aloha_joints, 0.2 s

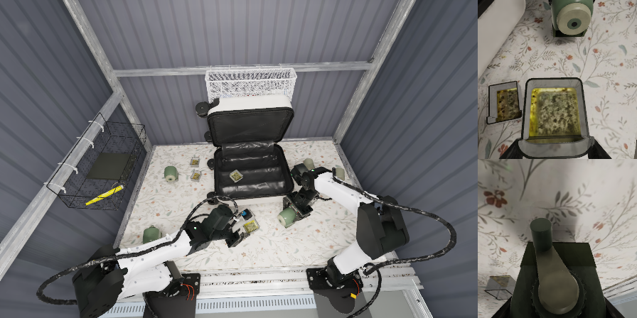R joints 18 92 63 -64 -20 80, 227 -168 81, -16 32 -94, -88 -47 -1, 62. L joints -54 66 30 -8 11 7, 165 30 99, 28 -68 -68, -91 -41 4, 54. Camera -124 49 873, 65 -1 -76, -4 -100 -2
[-0.934, 1.147, 0.525, -0.140, 0.190, 0.126, 0.58, 0.321, 1.608, 1.097, -1.125, -0.352, 1.392, 0.67]

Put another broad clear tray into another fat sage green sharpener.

[-1.046, 1.314, 0.472, 0.128, 0.071, 0.025, 0.47, 0.321, 1.608, 1.097, -1.125, -0.352, 1.392, 0.55]
